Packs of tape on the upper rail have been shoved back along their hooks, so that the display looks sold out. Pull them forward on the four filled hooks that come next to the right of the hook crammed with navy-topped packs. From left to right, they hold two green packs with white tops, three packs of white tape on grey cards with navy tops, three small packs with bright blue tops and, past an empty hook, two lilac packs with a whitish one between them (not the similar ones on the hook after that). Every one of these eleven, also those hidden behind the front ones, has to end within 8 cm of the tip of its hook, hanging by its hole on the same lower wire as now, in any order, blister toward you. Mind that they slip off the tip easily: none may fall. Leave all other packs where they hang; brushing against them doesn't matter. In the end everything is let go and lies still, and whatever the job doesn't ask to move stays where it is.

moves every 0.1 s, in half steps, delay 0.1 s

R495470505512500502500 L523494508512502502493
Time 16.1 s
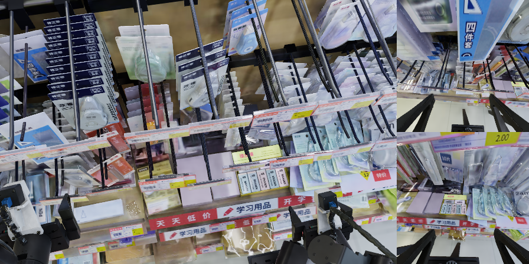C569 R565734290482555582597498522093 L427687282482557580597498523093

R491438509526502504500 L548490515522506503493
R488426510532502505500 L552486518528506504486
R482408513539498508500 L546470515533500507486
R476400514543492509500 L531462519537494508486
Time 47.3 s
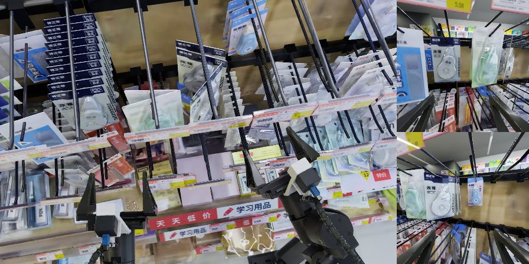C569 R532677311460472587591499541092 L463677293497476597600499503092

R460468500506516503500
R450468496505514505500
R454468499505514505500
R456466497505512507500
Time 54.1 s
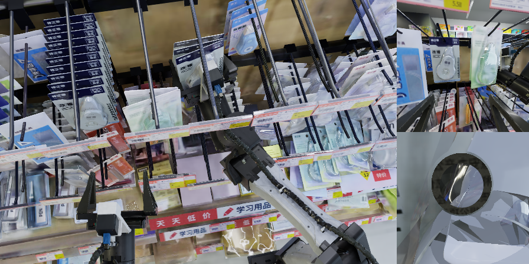C569 R497675355463473589593497537092 L463677294497476597600500503093

R503488523504520503500
R507490523502522502500
R503492519502522500500
R504490517502522500500
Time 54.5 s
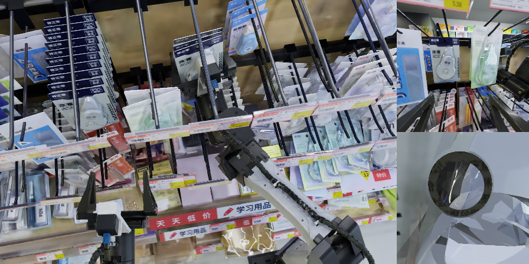C569 R498674359472473592596498529092 L463677294497476597600500503093

R502492512504518501500
R503494509502512500500
R503494505502508502500
R502492502
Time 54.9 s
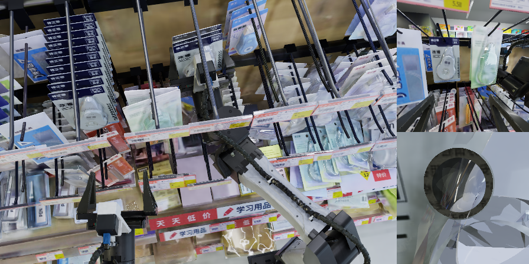C569 R498674360477472593597497523092 L463677294497476597600500503093

R498492502
R496492501
R496492501
R496494501
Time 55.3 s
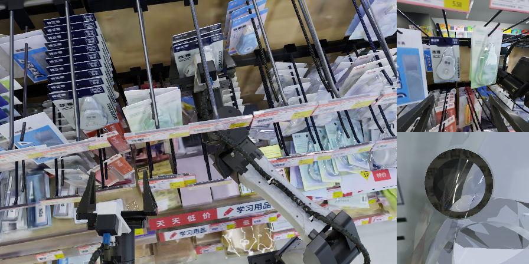C569 R498674360478472594598498522092 L463677294497476597600500503093

R495494503
R498496502
R498496502
R498496502
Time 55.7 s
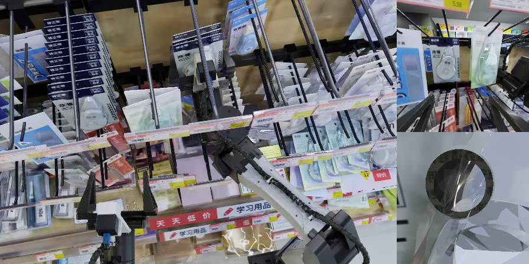C569 R498674361479472594598498521092 L463677294497476597600500503093

R498496502
R498496502
R498496502
R498496502
R498496502
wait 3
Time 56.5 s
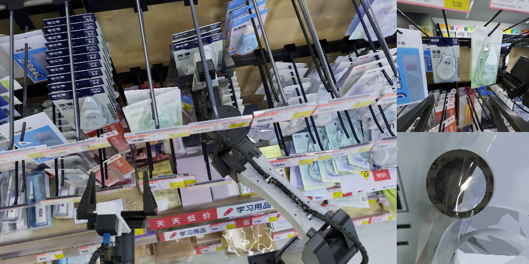C569 R498673361479471594598498521092 L463677294497476597600500503093

hold
R500500498500500500493
R500500498500500500493
R500500498500500500486
R500500500500500500486
R500500500500500500493
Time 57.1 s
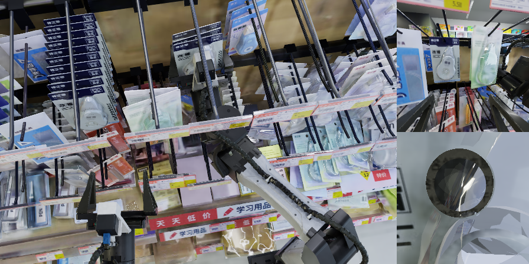C569 R498673361479471594598498521088 L463677294497476597600500503093

R500500500500500500493
R500500500500500500493
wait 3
R504502486503486494490
R508502473503472490490
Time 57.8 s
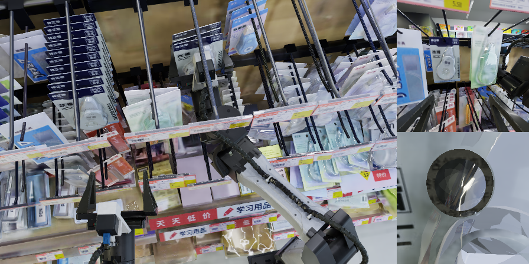C569 R498673361479471594598498521088 L463677294497476597600500503093

R514504451504466488490
R514506435502464486490
R510506419502472490490
R514506411499482494490
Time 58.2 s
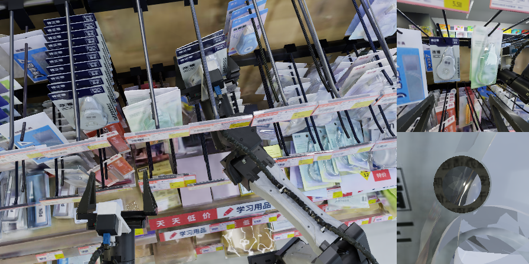C569 R499673352464471588593492536088 L463677294497476597600500503093

R512506435498490498490
R516504436498500500490
R518510438496508501490
R522510435498516502490
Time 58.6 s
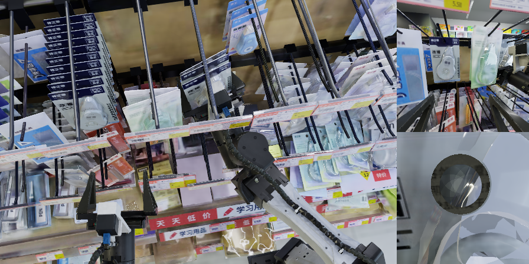C569 R500673342461471587592492539088 L463677294497476597600500503093

R527508441497524504490
R524508461498524502490
R522508475498524500490
R518508487500516498490
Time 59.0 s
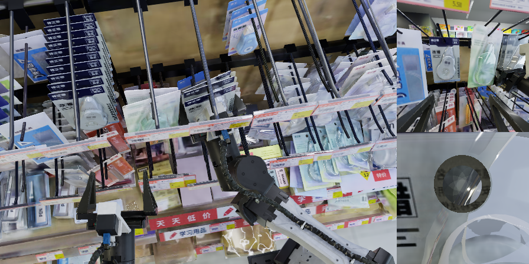C569 R502673334470471591595495530088 L463677294497476597600500503093

R515506492500510498490
R511506496500504498514
R509506495500502498505
R509506495
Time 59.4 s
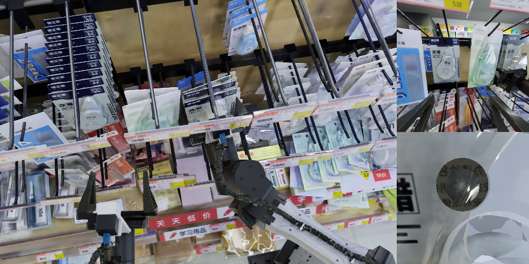C569 R503673333473471592596494526092 L463677294497476597600500503093

R507506495
R507506495
R507508495
R514510474
R520514450
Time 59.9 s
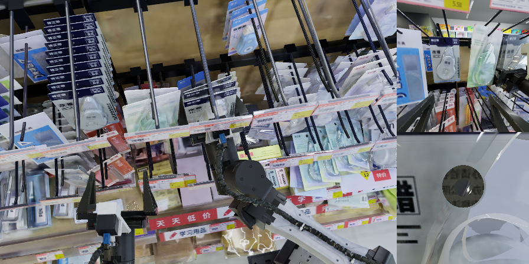C569 R503673333473471592596493526092 L463677294497476597600500503093

R527516429
R534512422
R538512421
R538516421498506498500
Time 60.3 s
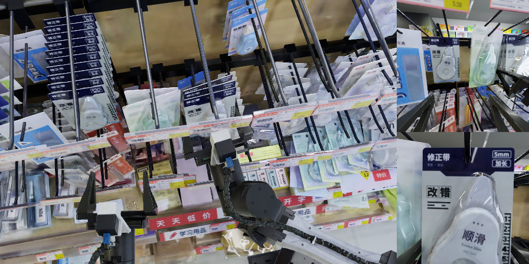C569 R505673320470469590595495529092 L463677294497476597600500503093

R533518444497508495500
R548518463494504497500
R562518475492500497500
R577522488488492496500
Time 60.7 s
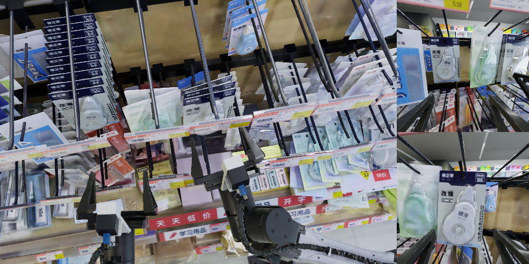C569 R511672311471469591596497529092 L463677294497476597600500503093

R575524501487486494500
R550532514485482490500
R528534516485480490500
R504538513486476488500
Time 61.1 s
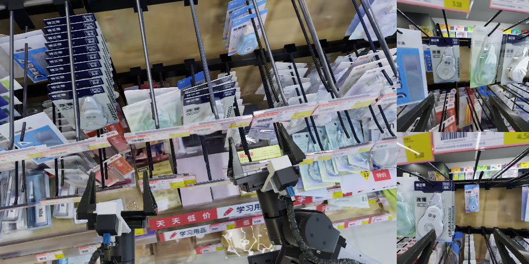C569 R527670311472470591596501529092 L463677294497476597600500503093

R499536508487476490500
R499528504491478495500
R500520500492480497500
R501514496494484499500
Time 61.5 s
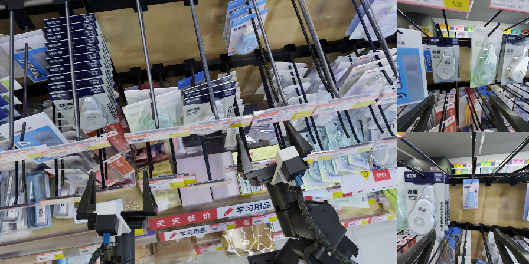C569 R530673314467475591594499534092 L463677294497476597600500503093

R503510496494486499500
R507508497496488499500
R512508500498492500500
R507508497498490502500
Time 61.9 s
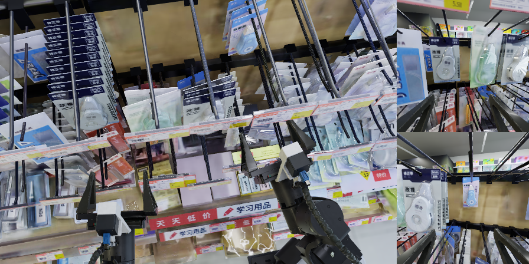C569 R532673315465476590593498536092 L463677294497476597600500503093

R499508494498490502500
R497508493496492501500
R497508493496494501500
R501508494
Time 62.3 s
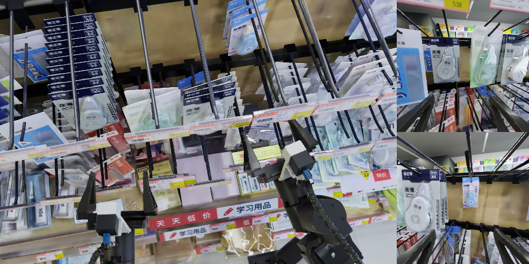C569 R531674315463476590592498538092 L463677294497476597600500503093

R501506494
R503506494
R503506494
R503504494
R503504494
R503504494
R505506495
R503506494
R505506495
R503506494
R505506495
R503506494
R505506495
R503506494
R505506495
R503506494
R505506495
R505506495
R505506495
R503506494
R503506494
R503504496
